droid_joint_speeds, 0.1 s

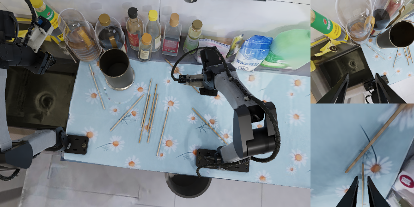R joints 18 97 53 -40 3 -71, 286 -226 14, 12 -1 -99, 99 -2 12, 22. L joints 8 75 90 -86 10 31, 251 315 267, 35 -13 -93, -41 -91 -2, 58. Camera -8 -53 1021, 19 2 -98, 11 -99 0

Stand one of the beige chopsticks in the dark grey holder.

[0.00, 0.01, 0.01, 0.01, 0.01, 0.01, 0.77, -0.31, -0.04, -0.23, -0.07, 0.02, 0.54, 0.50]
